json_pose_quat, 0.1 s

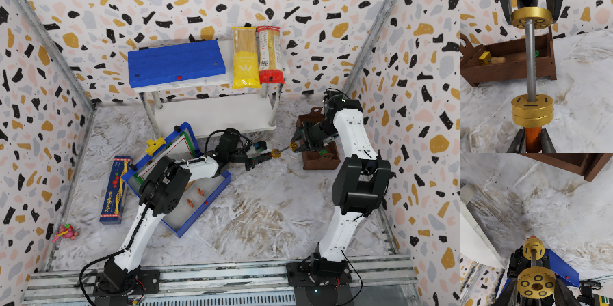R 394 -270 154, 12 52 -85, -97 -14 -22, 36. L 407 -187 70, 9 -96 -27, -98 -4 -19, 15. Camera -121 -12 949, 53 -3 -85, -5 -100 0
{"right": {"position": [0.394, -0.270, 0.154], "rotation": [0.249, -0.744, 0.607, 0.123], "gripper": 0.036}, "left": {"position": [0.407, -0.187, 0.070], "rotation": [0.359, 0.535, -0.592, 0.484], "gripper": 0.015}}

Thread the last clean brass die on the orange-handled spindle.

{"right": {"position": [0.392, -0.262, 0.168], "rotation": [0.269, -0.742, 0.602, 0.123], "gripper": 0.000}, "left": {"gripper": 0.000}}
